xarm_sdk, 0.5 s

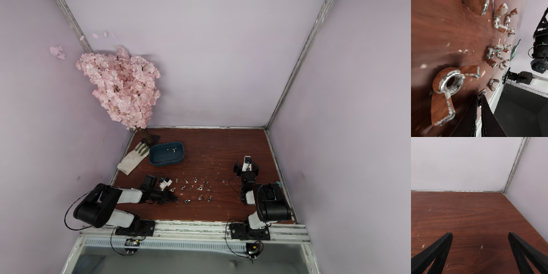R 363 -318 111, 97 -13 -22, -12 -99 7, 93. L 156 120 16, 1 -84 -54, 4 -54 84, 7. Camera -101 -86 930, 63 3 -77, 3 -100 -1
right.set_servo_cartesian([362.7, -318.0, 110.8, 161.8, -76.3, 10.8])
right.set_gripper_position(845)
left.set_servo_cartesian([156.1, 119.6, 15.7, 122.7, 1.6, 1.4])
left.set_gripper_position(65)

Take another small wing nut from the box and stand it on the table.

right.set_servo_cartesian([362.7, -317.8, 110.8, 161.7, -76.4, 11.0])
left.set_servo_cartesian([155.9, 118.0, 12.5, 122.1, 0.8, 0.5])
left.set_gripper_position(0)
